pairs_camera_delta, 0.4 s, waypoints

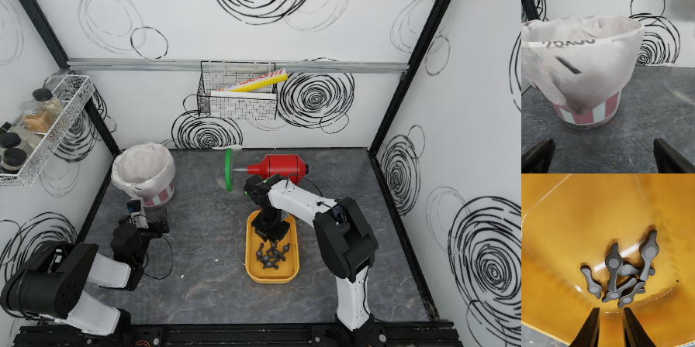R 29 213 874, -2 73 68, 85 38 -38, 23. L -362 125 896, -8 -60 80, 100 -7 5, 91. Camera 883, 1 -64 -76

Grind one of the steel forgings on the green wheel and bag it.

R: position x=+1 y=+2 z=+0 rotation rx=-0.8 ry=+0.2 rz=-0.1 grip=+1 | L: position x=+0 y=+0 z=+0
